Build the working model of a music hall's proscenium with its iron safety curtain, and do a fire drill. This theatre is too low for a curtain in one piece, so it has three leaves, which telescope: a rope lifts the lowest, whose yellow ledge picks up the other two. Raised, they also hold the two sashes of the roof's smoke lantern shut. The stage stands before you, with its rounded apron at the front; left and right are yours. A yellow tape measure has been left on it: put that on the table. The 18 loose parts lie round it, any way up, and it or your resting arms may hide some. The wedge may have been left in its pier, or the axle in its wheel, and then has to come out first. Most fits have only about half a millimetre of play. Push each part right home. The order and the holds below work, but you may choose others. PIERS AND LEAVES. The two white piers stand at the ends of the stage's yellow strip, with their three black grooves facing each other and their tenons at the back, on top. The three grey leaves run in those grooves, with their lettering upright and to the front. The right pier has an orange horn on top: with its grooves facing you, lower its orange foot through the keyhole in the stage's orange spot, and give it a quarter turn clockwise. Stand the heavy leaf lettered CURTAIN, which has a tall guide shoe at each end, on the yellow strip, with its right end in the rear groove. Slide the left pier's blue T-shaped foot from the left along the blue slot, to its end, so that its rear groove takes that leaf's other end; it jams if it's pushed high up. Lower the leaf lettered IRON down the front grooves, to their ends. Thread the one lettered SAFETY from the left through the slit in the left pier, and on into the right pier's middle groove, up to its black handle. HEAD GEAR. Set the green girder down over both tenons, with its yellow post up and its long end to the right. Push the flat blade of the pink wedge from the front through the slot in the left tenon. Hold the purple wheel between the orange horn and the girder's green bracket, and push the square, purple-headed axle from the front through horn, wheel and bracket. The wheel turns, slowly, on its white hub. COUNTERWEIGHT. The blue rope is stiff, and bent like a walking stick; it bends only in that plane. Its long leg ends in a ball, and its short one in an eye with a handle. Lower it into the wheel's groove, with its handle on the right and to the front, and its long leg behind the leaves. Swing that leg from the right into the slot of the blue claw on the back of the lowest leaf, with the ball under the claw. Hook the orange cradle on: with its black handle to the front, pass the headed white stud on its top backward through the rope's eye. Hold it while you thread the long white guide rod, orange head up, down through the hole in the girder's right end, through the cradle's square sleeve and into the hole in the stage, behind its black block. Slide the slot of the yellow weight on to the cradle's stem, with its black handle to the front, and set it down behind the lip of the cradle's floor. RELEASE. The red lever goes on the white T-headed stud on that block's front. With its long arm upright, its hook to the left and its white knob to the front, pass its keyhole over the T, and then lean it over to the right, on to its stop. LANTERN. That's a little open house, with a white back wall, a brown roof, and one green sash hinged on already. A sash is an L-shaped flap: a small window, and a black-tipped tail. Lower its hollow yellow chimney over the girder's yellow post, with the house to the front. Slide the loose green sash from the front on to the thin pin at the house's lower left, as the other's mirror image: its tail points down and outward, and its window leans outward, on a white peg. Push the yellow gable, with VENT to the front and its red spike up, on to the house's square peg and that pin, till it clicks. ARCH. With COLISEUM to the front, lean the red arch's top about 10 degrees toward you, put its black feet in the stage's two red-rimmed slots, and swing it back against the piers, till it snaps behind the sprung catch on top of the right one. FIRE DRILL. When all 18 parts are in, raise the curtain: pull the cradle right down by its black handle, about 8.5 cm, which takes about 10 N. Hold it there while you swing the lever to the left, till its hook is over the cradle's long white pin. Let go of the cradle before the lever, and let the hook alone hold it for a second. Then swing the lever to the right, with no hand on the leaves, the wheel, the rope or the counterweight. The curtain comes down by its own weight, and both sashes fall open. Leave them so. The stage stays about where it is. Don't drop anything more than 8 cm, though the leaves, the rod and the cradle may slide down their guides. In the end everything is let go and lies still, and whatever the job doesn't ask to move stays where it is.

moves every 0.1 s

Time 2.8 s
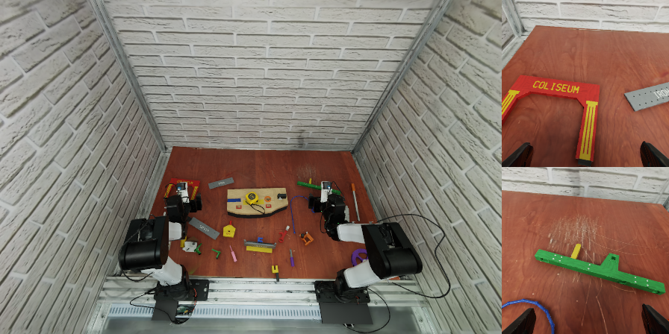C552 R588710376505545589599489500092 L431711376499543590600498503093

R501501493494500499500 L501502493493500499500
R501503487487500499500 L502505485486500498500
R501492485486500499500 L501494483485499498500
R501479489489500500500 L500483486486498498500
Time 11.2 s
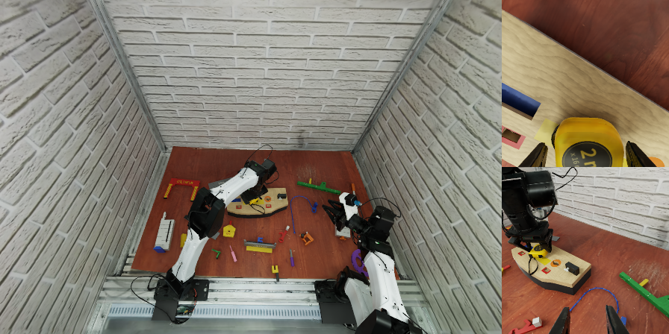C552 R577677345437522575577500564031 L505710371492599515583499555068

hold
hold
L501498500
hold
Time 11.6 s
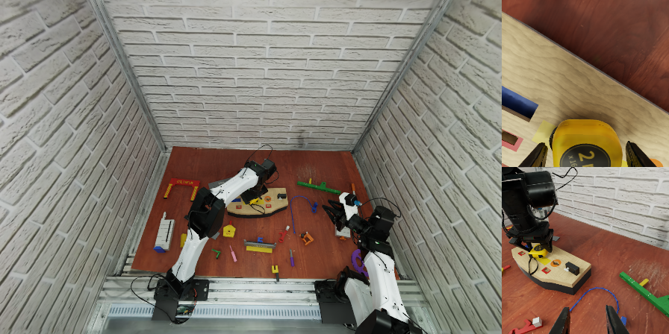C552 R577677345437523575577500564031 L505710372492599515583498555068

L500498499
hold
hold
L500497500
L501497500
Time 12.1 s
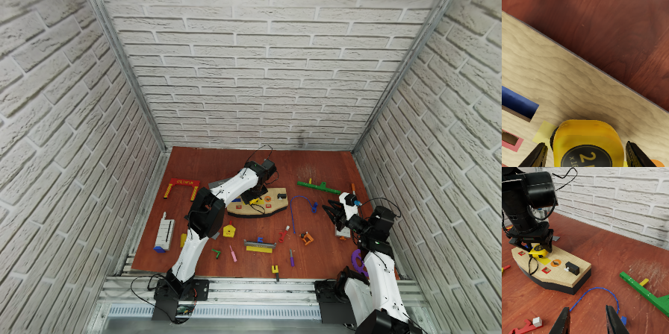C552 R577677345437523575577501564031 L505710372492599515583498555068

L501497500500500500460
L501498500500500500460
L500498500500500500460
L500498500500500500460
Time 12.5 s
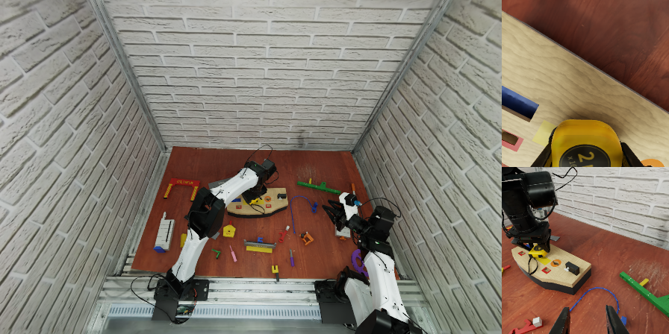C552 R577677345437523575577501564031 L505710372492599515583498555053

L500498500500500500460
L500498500
L501498500
L501498501
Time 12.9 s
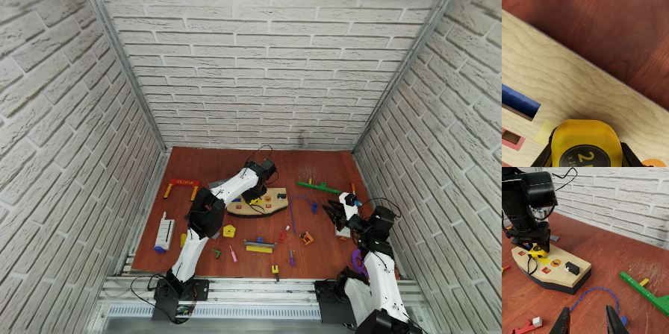C552 R577677345437523575577501564031 L505710371492599515583499555053

L501498501
L502498501
L501498501
hold
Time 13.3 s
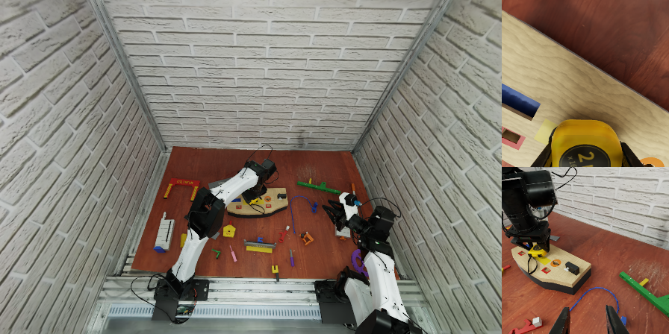C552 R577677345437523575577501564031 L505709372492599515583498555053

hold
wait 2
L495490494497501502490
L490480488495502505490
L486474491495506506490
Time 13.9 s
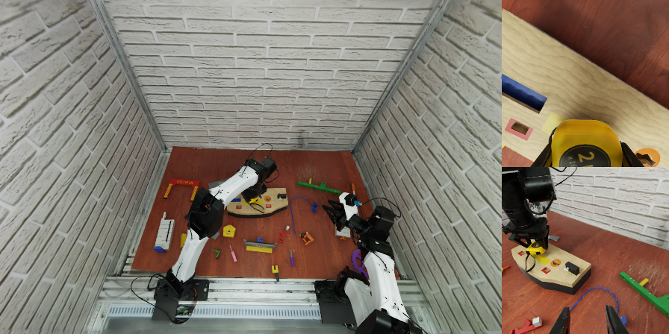C552 R577677345437523575577501564031 L505707371492599514584499555053

L482476495495511506490
L469486501494517508490
L456493506493521509490
L444502511493522508490
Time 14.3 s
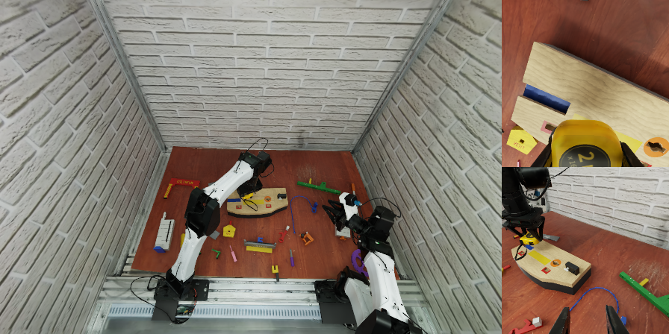C552 R577677345437523575577501564031 L497700373489599511590506542053

L438508513494523507490
L436515515497519503490
L440519521501515499490
L444521524508507494490
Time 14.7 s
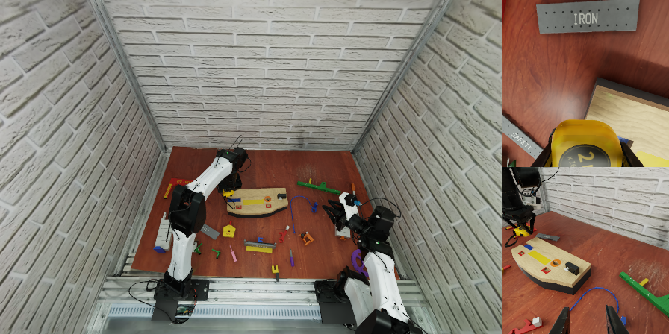C552 R577677345437523575577501564031 L474703377487599508595510530053

L447521526513501491490
L453523520515496490490
L458522517516493490490
L469524511512493492490
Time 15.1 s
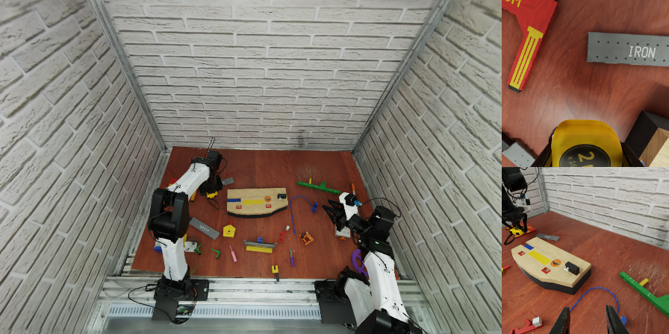C552 R577677345437523575577501564031 L455709378492598516592501538053

L478526505508494494490
L490527503505497496490
L497529499502499498490
L501526498500500499490
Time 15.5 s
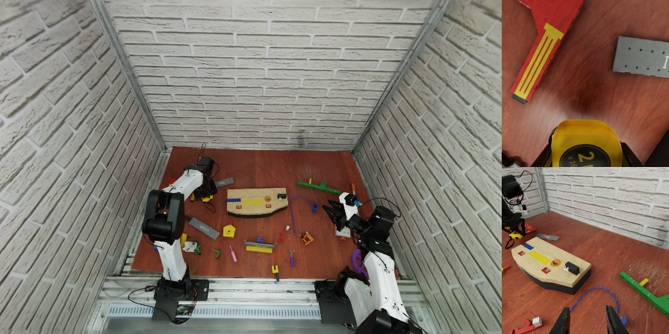C552 R577677345437523575577501564031 L450716377494598518590498543053

L501524498499501499490
L501524497
L501526495497501499490
L501524495497500499490
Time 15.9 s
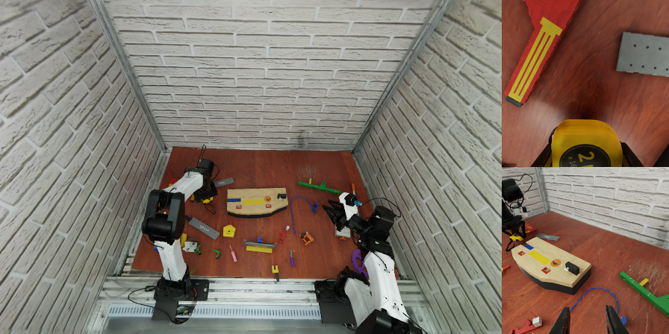C552 R577677345437523575577501564031 L450718377494598518590498542053

L501520497497500499490
L501519497
L501520496497500500490
L501519496497500500490
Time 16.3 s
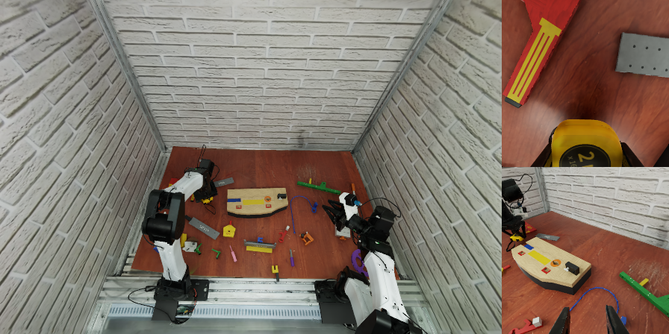C552 R577677345437523575577501564031 L450718377494598519590497542053

L501520496497500500490
L501517496497500500490
L501511498
L501503500
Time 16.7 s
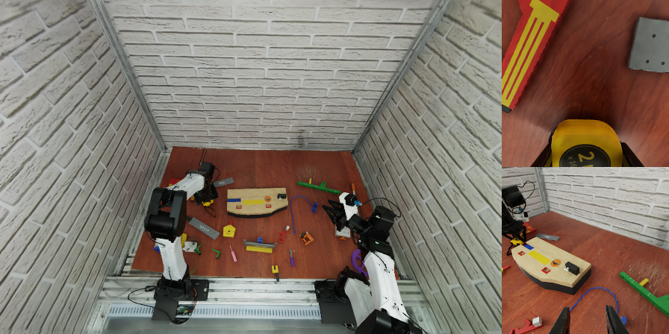C552 R577677345437523575577501564031 L450724376493599516591499543053

L501499501
hold
hold
hold
hold
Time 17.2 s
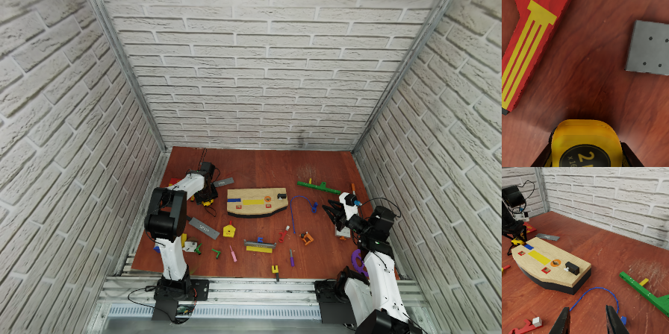C552 R577677345437523575577501564031 L450724376494598516591499542053

L500499499499500500516
L500499500499500500516
L500499499499500500515
hold
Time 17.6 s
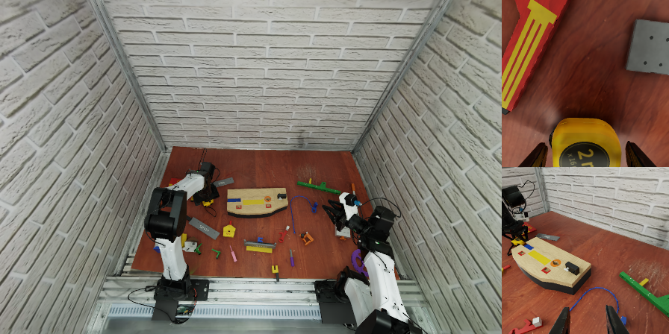C552 R577677345437523575577501564031 L450724376494599516591499542068

hold
hold
hold
L500499502
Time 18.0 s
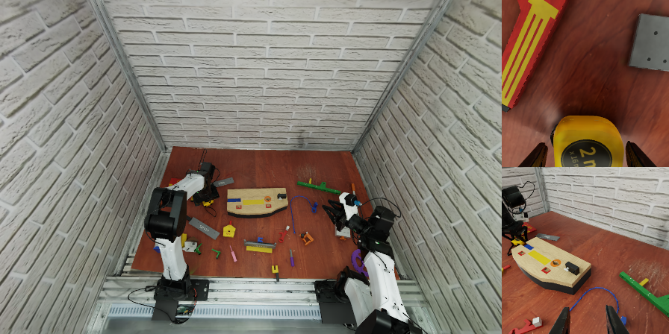C552 R577677345437523575577501564031 L450724375494599515591499542068

L501499503
L501499503
hold
hold
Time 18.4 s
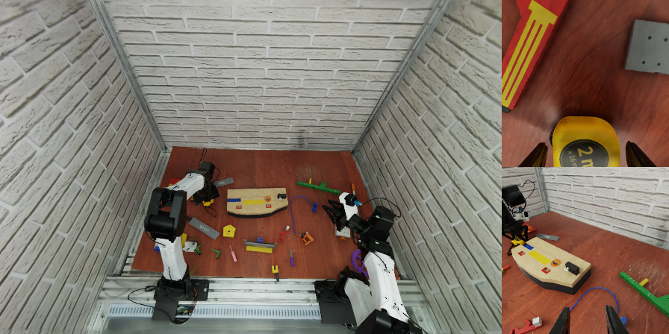C552 R577677345437523575577501564031 L450723376494599516591499542068

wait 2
R507510500491506502500 L501492492497501500500
R513519500483512503500 L503482483495501500500
R520526499476518503500 L507471487497504497500
R524527499472521503500 L509462492502507493500
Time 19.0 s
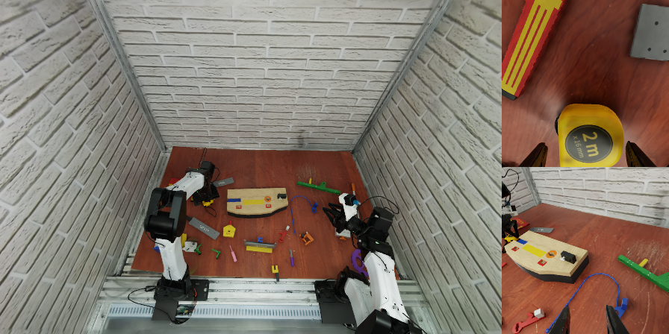C552 R579682345442531576581510558031 L450722374494599511591500542068

R529526498469524501540 L515452498511514484500
R531527497466525500540 L518448500517521477500
R534528494463527498526 L514448495523526474500
R536531492460527497506 L509452490527529474500
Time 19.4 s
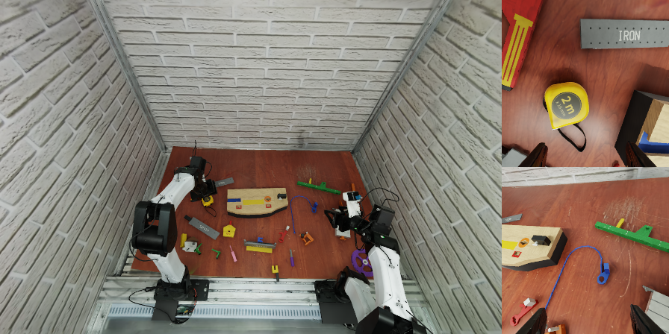C552 R589690344463557573593524528074 L454706372518595525594476525068

R538530490460526494500 L506455484531531477500
R537527489460524492500 L506453485537532479500
R536524489461521489500 L505453484541530484500
R536522490462519487500 L503454483544529487500
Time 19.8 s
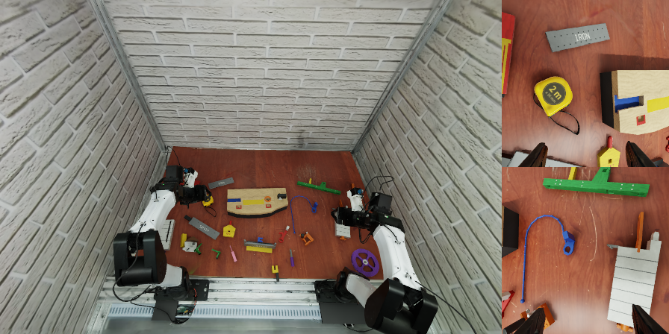C552 R598697343479582554597525500076 L452696366541582541590456498068

R535522492464516485500 L503456482546527492500
R534522494466513485500 L502457482547526495500
R529520500473510486500 L502460481547524499500
R524519505478507488500 L501462480547522502500
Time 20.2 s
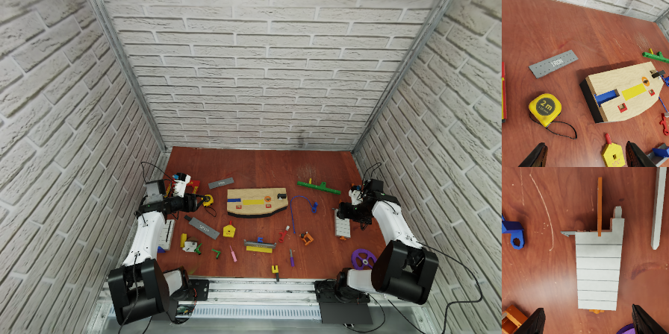C552 R609706344497598522598507481076 L449685358557556560582459461068

R514520508485504492500 L501467480543518504500
R507521510490501496500 L501471480540516506500
R502521506494500499500 L502474483536513507500
R500519505497500500500 L502478484533512508500
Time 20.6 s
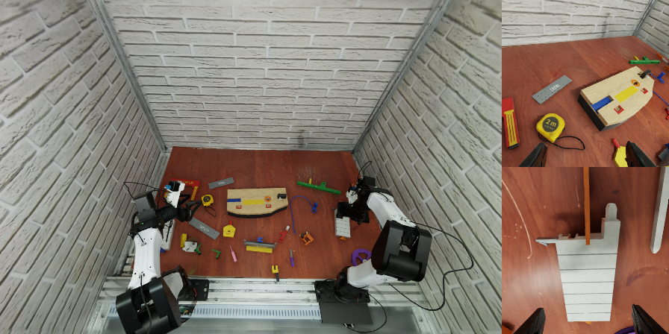C552 R611712345500599511598502480076 L447680353561539569579475444068

R500512504 L501482486528510508500
R499509501 L500484487525508508500
R498506500 L500489489518505506500
R498506499 L501493491513503504500
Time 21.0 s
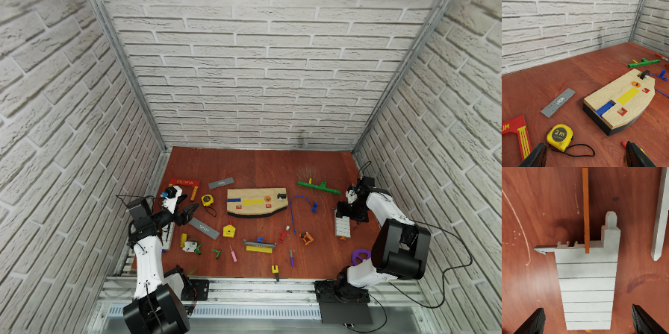C552 R611714346500599512598502480076 L446676349562528573577493437068

R498506498 L502495493510503503500
R498505498 L502496494510503503500
R499503498 L502497495508503503500
R500501499 L502497495508503502500
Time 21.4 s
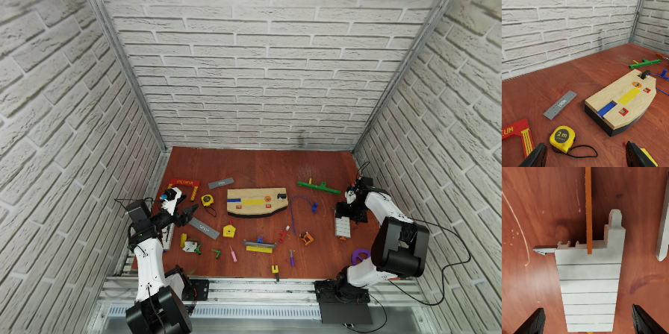C552 R611715346500599510598502479076 L445676348562526574577496436068

L503496496507503502500
L503497496506503502500
L503497496505502502500
L503497496505502501500
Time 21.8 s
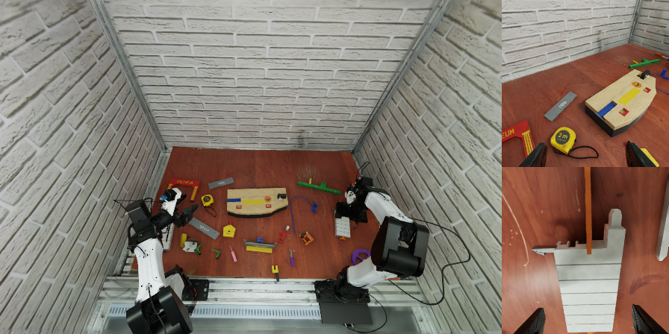C552 R611715346500600510598502479076 L446675348563525574577498436068

L503498497504502501500
L502499498503502500500
hold
hold
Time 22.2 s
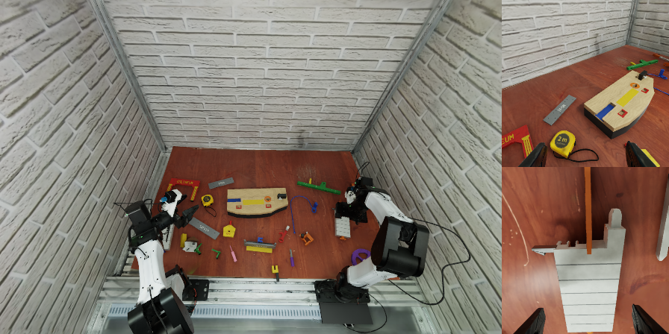C552 R611715346500600510598502479076 L446675347564522573575501434068

hold
hold
R502507500
R504514500
R503513501
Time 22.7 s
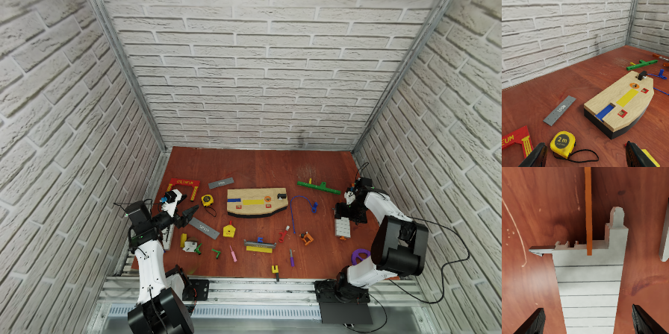C552 R611716346500600509598502479076 L446675347564522573575501434068

R502515502
R503513504
R503512504
R502512503
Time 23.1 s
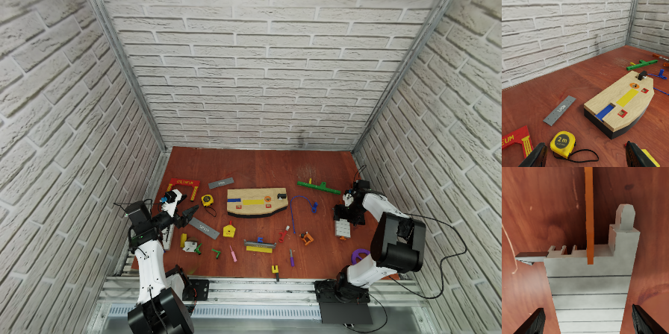C552 R611721346500600508598502479076 L446675347564522573575501434068

R503510504
R502510504
R502509503
R501509503
